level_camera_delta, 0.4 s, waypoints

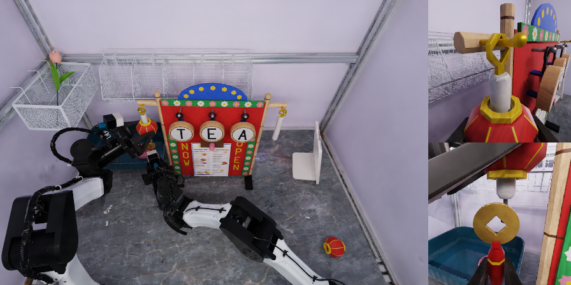R -205 621 492, -39 -19 90, 92 0 39, 14. L -210 512 513, 77 -19 62, 63 1 -78, 60. Camera 817, 1 75 67, 100 -2 0

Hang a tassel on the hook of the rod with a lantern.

R500502503500499500486 L500504501499500500486
